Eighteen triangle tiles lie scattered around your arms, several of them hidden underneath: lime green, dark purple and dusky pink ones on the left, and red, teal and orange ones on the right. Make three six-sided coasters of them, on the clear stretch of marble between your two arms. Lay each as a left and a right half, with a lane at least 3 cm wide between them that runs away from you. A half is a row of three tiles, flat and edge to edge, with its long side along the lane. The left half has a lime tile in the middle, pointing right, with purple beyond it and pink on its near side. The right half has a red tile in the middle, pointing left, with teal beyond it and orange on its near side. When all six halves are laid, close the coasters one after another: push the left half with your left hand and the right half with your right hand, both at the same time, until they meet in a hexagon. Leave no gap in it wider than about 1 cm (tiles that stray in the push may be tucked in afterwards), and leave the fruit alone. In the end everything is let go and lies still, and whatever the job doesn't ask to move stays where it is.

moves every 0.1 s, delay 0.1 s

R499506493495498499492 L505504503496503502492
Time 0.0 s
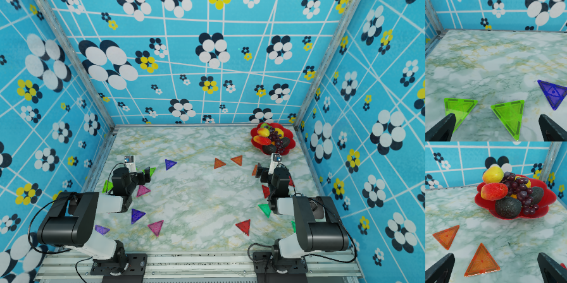C551 R566704375507535593600502491093 L409711376497544590600499503093

R499512486491495498492 L510509507492506504492
R498515480485492496495 L514511511487510506495
R498515477482490495500 L519512513483513508500
R496517476479489494500 L521515511480516508500
R496519476477488494500 L523520507477517509500
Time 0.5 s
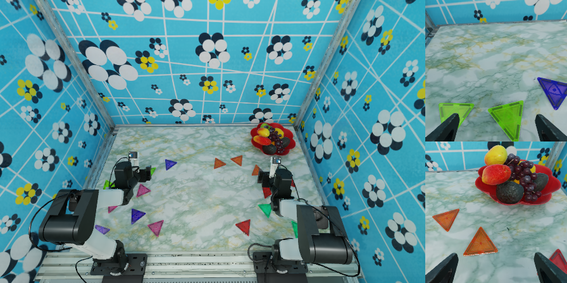C551 R566710368503550586600498498085 L412712381501554584600505496085

R496517477476487494500 L523523503475518509500
R496514476476487494500 L524524501475518509500
R495512474476487494500 L524521501475518509500
R495512471476487494500 L524520500475518509500
R496511469476487494500 L524518500475518509500
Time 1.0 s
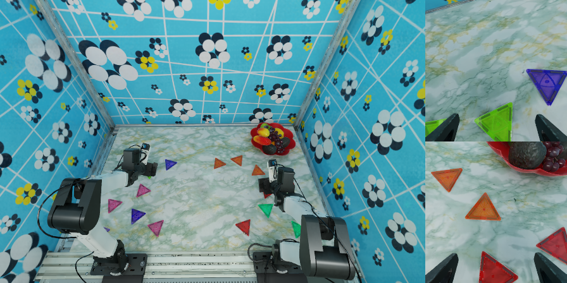C551 R565716360496573568599492514085 L419716387507574566596513476085

R496509468476487494500 L523517498474518508500
R496507467476487494500 L523515497474518508500
R497505467476487494500 L522514495473518508500
R497504465475487495500 L522513493473518508500
R497504463474487494500 L522513492472518509500
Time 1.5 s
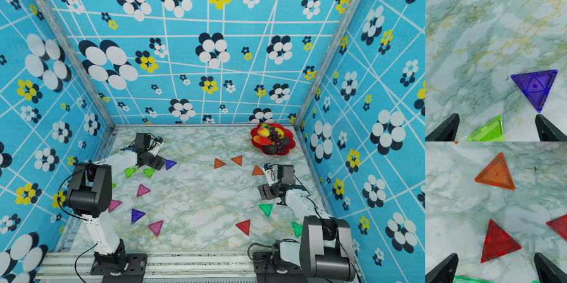C551 R564718350494589546595491530085 L427718394509589545588514455085

R498505461473487494500 L521513490472517509500
R498506460473488494500 L519512488472517509500
R498504468479490495500 L511511482477512507500
R498504471481491495500 L507511480478511507500
R499503474483492496500 L505511480479510507500
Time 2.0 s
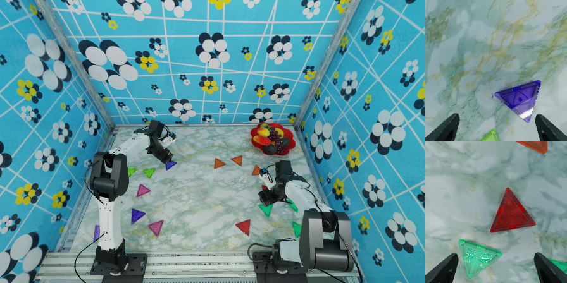C551 R564720340496598521590495543085 L435719397507597523578509438085

R499502476483492496500 L507509487481510507500
R499501480486493496500 L507509485483508506500
R499502483488494497500 L504510481484507505500
R500504486489495497500 L502510481485506505500
R501505488489496498500 L502511484486506505500
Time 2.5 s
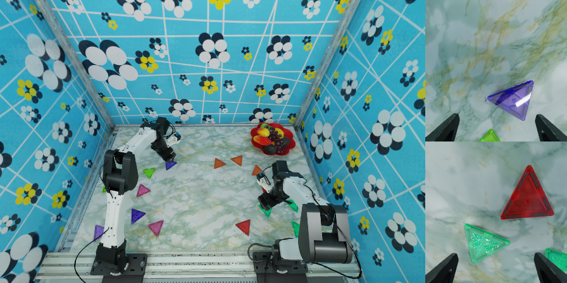C551 R564722335498600508587498549085 L438721399503599510572505431085

R500505489490495498500 L503512487487506504500
R500504490491496498500 L503512486488505504500
R499501491493496498500 L501510484489504503500
R500499492494497499500 L500507483491503503500
R500497493495498499500 L499505485492502502500
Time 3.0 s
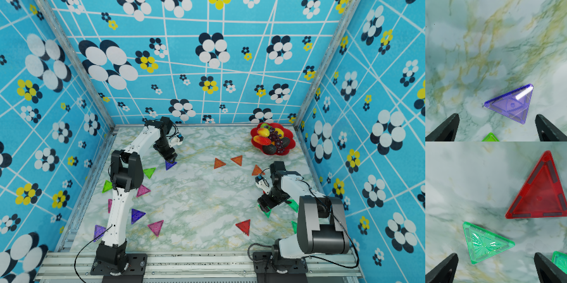C551 R564725334499600502586499551085 L438723399501600504569502428085

R500497494495498499500 L500504487493502502500
R500497494495498499500 L500504488494502502500
R500497494495498499500 L500505488494502502500
R499498494496499499500 L500506489494501501500
R499499494497499500500 L500505492496501501500
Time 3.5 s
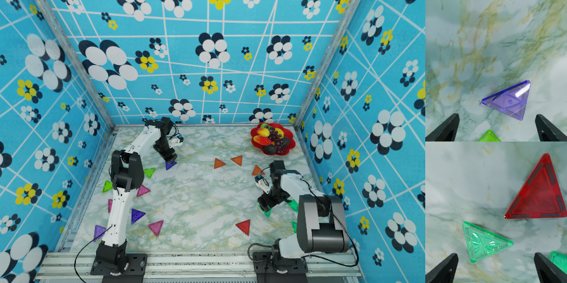C551 R564724334500600501585499552085 L439723397500600501568501427085

R500500495 L500502495
R500500498
hold
hold
hold
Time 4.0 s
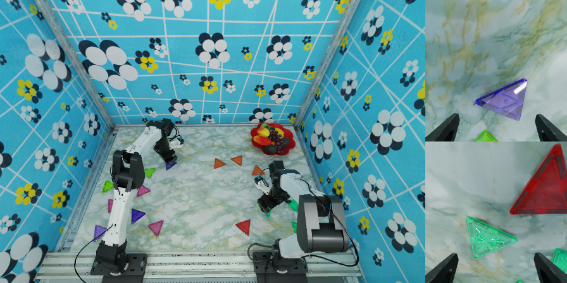C551 R564724333500600499585501553085 L439725396499600498568499427085

hold
R499504500501499500492 L501502499500500500492
R497508499501499500492 L502505499500501500492
R497508498500499500495 L502505501
R497511496 L502505502
R498513494 L501506503
R499514494 L501508503
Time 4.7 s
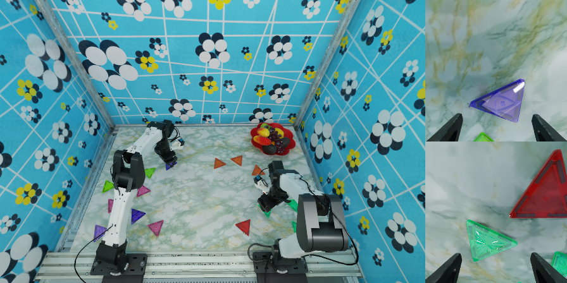C551 R563725333500600499584500554077 L439726394499600497567498426077

R499514494 L501508503
R499513495 L501507504
R499512496 L501506504
R499510496 L501505504
R499508495 L501503504
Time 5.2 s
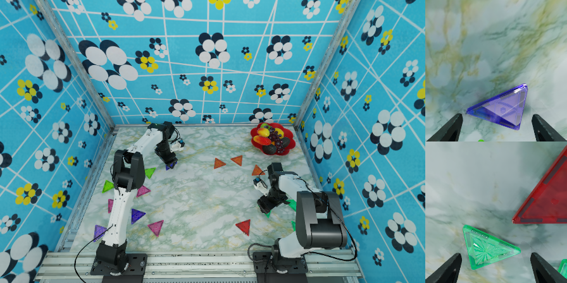C551 R563728333500600499584500554077 L439728394499600497567499426077

R499507494 L501503503
R499506494 L500503502
R499506494 L500503502
R499506493 L500503501
R499505494 L500502501
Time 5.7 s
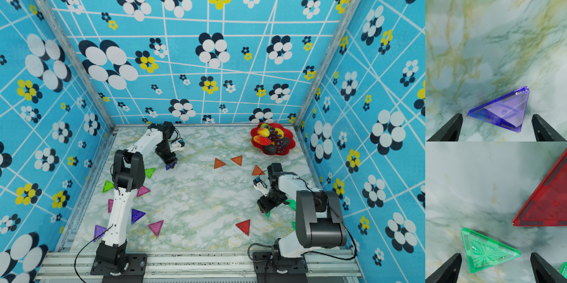C551 R563729333500600499584500554077 L439729395499600498567499426077

R499503497 L500502500
hold
hold
hold
hold
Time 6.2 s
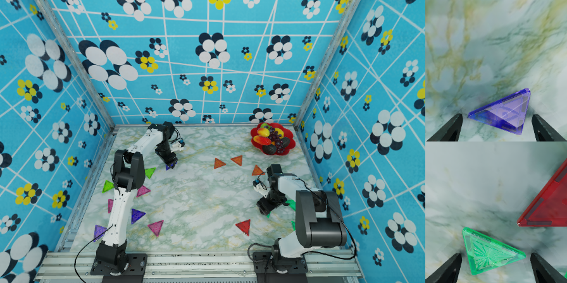C551 R563730332500600498584501554077 L439729395499600498567499426077

hold
R500500499500500500472 L500500500500500500472
R500500499500500500472 L500500500500500500472
R500499499500500500485 L500499500500500500486
R500499499500500500489 L500499500500500500489
R500489500500500500489 L500491500501500499489
